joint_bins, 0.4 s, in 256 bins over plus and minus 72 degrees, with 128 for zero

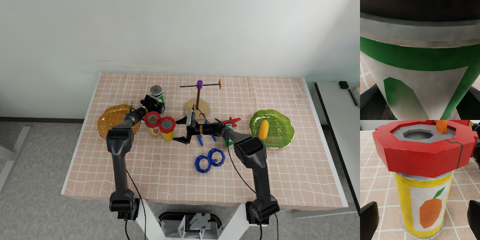R joints 28 130 -76 -78 -55 42, 374 87 83, 10 93 -35, 99 -10 1, 92. L joints 4 137 -87 68 -34 -49, 591 212 28, 74 -47 -49, -53 -85 2, 67. Camera -91 41 1034, 49 3 -87, 3 -100 -1

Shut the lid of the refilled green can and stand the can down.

128 128 128 128 128 128 231 128 128 128 129 128 128 65
